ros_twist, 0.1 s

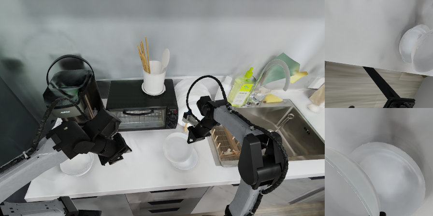R 319 -159 124, -6 38 -92, 47 -80 -36, 5. L 190 109 224, 26 -42 -87, 48 -73 49, 40. Camera -113 -20 813, 68 0 -73, 3 -100 3

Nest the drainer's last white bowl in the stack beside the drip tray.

right_twist: {linear: {x: -0.084, y: 0.207, z: -0.020}, angular: {x: 0.05, y: 0.37, z: -0.15}}
right_gripper: {position: 0.000}
left_twist: {linear: {x: 0.000, y: 0.000, z: 0.000}, angular: {x: 0.00, y: 0.00, z: 0.00}}
left_gripper: {position: 0.041}
